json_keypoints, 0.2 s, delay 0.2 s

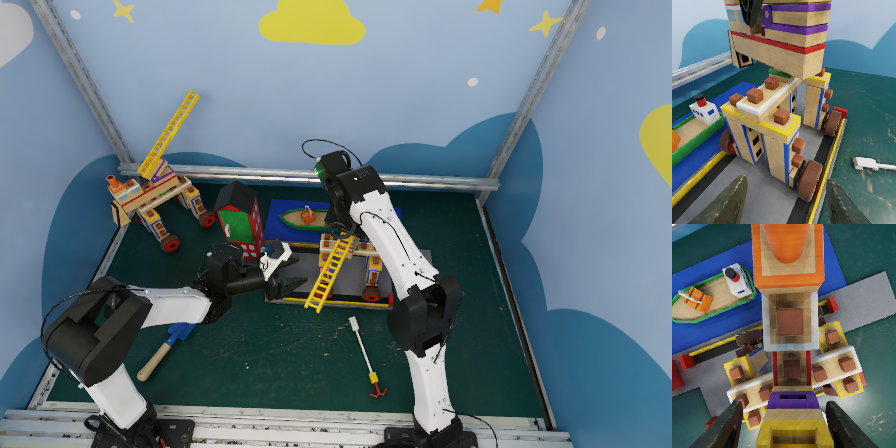R 422 -122 221, 39 -10 -92, -35 -93 -4, 58. L 350 4 132, 41 -88 -25, -90 -43 1, 57. Camera -115 -76 901, 62 -1 -78, 3 -100 3
{"right": {"points": [375.5, -109.3, 330.7, 435.8, -85.4, 222.6, 408.3, -158.0, 219.1]}, "left": {"points": [301.0, 109.3, 161.9, 315.7, -12.4, 132.3, 385.2, 20.5, 131.5]}}

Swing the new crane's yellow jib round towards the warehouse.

{"right": {"points": [371.4, -106.8, 321.5, 427.8, -87.5, 210.3, 399.6, -160.6, 210.9]}, "left": {"points": [300.6, 109.3, 161.8, 315.2, -12.4, 132.3, 385.3, 20.9, 131.6]}}
